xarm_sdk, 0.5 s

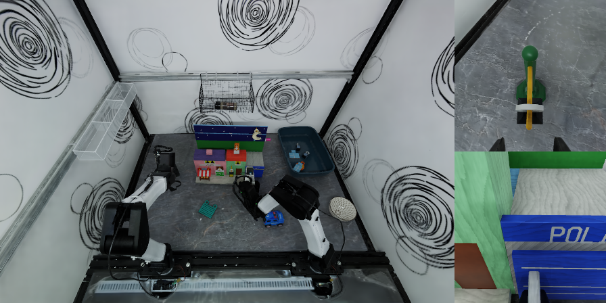R 402 -59 38, 95 -4 -31, -4 -100 1, 7. L 384 355 124, 62 36 -70, 49 -87 -1, 36. Camera -128 55 890, 64 0 -77, -1 -100 0
right.set_servo_cartesian([402.0, -59.2, 38.2, 178.6, -72.1, -0.8])
right.set_gripper_position(65)
left.set_servo_cartesian([384.4, 355.2, 124.1, -179.6, -45.6, 29.2])
left.set_gripper_position(343)

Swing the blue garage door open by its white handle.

right.set_gripper_position(34)
left.set_servo_cartesian([384.4, 355.2, 124.1, -179.5, -45.7, 29.2])
left.set_gripper_position(349)
